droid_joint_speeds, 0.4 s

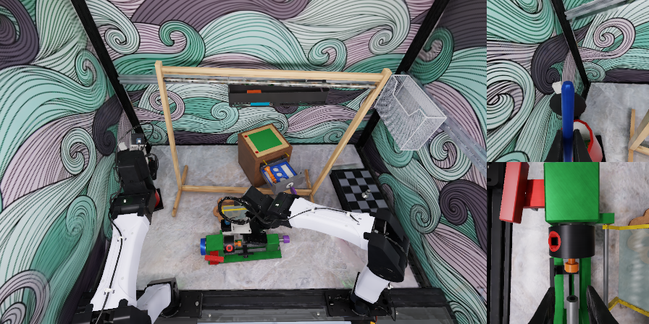R joints 57 101 78 -45 -16 -34, 178 65 130, -3 45 -89, 100 8 0, 28. L joints 8 62 59 -14 -22 15, 352 411 344, 84 48 -27, 38 -86 -36, 9. Camera -128 68 888, 65 0 -76, -1 -100 0

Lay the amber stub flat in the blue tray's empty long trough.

[0.00, 0.00, 0.00, 0.00, 0.00, 0.00, 0.70, -0.09, 0.39, 0.07, 0.64, -0.57, -0.26, 1.00]
